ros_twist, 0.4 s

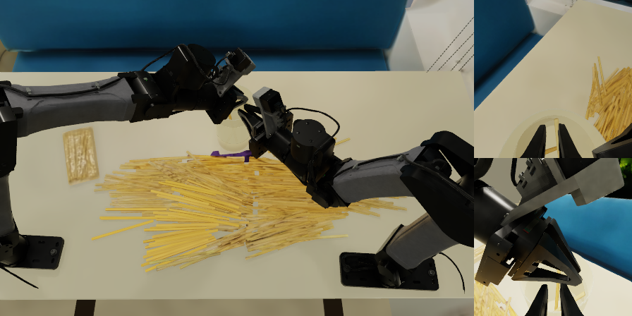R 281 -84 169, 72 69 -10, 69 -72 -1, 15. L 328 -71 155, 44 -68 -59, -84 -55 1, 14. Camera -176 -89 850, 45 2 -89, 5 -100 0

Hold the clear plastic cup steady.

right_twist: {linear: {x: -0.006, y: -0.006, z: 0.089}, angular: {x: 0.01, y: 0.00, z: 0.00}}
right_gripper: {position: 0.014}
left_twist: {linear: {x: -0.029, y: 0.044, z: 0.130}, angular: {x: 0.00, y: 0.00, z: 0.00}}
left_gripper: {position: 0.014}
